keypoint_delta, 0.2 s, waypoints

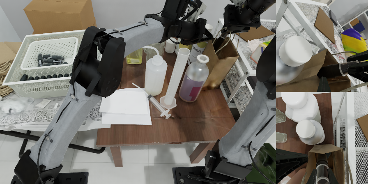R 314 332 538, -6 88 47, 100 6 1, 17. L 271 368 553, 93 32 17, 35 -72 -60, 0. Camera 554, 2 78 62, 100 -2 0

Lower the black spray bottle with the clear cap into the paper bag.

R495547489510501500481500500 L502507498498505498497506497
